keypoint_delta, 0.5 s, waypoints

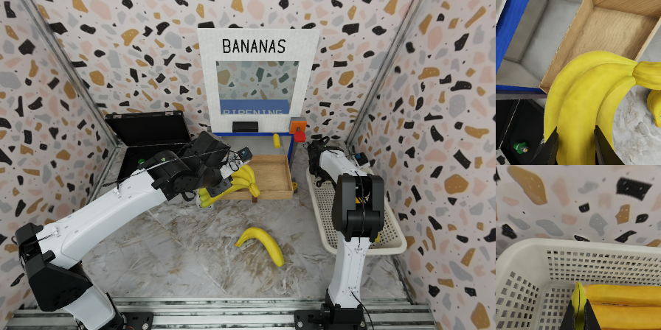R 401 673 479, 88 47 0, 5 -9 -99, 9. L -62 526 402, 28 74 61, 52 42 -75, 31. Camera 795, 1 77 64, 100 -1 0

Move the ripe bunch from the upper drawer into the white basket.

R498505502499501493498503511 L531499522496482523529507478
